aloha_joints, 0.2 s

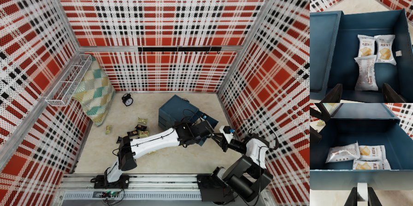R joints -46 68 45 -80 -67 -104, 211 -301 187, 62 70 -37, 75 -66 -1, 13. L joints -73 119 122 -56 -27 -22, 223 -177 241, 58 -39 -72, -64 -76 -11, 57. Camera -120 49 895, 64 0 -77, 0 -100 0
[-1.282, 2.084, 2.127, -0.978, -0.465, -0.376, 0.64, -0.806, 1.195, 0.779, -1.391, -1.174, -1.817, 0.15]

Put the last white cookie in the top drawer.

[-1.311, 1.940, 2.006, -0.998, -0.570, -0.576, 0.64, -0.806, 1.195, 0.779, -1.391, -1.174, -1.817, 0.00]
